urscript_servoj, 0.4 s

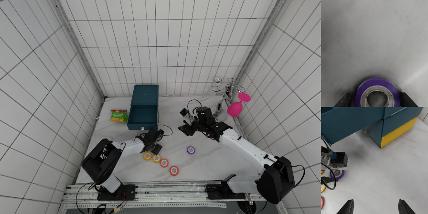R joints 28 78 60 -25 -17 -15, 319 -76 199, 48 59 -64, 78 -63 0, 58. L joints -39 93 43 -16 -1 -1, 265 90 15, 33 -26 -91, -62 -79 0, 61. Camera -107 55 875, 64 0 -76, -1 -100 -1
servoj([0.4861, 1.3588, 1.0488, -0.4331, -0.2961, -0.2696]) # right
rq_move(94) # right
servoj([-0.6780, 1.6248, 0.7586, -0.2725, -0.0095, -0.0125]) # left
rq_move(85) # left

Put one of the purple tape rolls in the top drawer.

servoj([0.3744, 1.1889, 0.6013, -0.2939, -0.3803, -0.4571]) # right
rq_move(46) # right
servoj([-0.6869, 1.5457, 0.8317, -0.4960, -0.0133, -0.0158]) # left
rq_move(225) # left
